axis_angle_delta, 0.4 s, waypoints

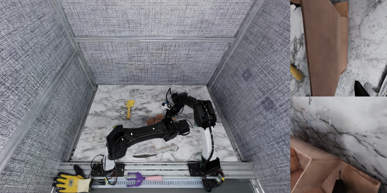R 349 -95 13, -32 55 -77, 38 -67 -64, 0. L 203 -49 139, 48 2 -88, -78 -45 -43, 38. Camera -124 72 881, 64 0 -77, 0 -100 0

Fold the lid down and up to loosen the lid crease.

right position: 0.2 -0.6 -0.7; rotation: -0.92 -0.28 -0.29 1.8
left position: 0.9 0.4 1.7; rotation: -0.71 0.69 -0.17 8.4; gripper: 3.8
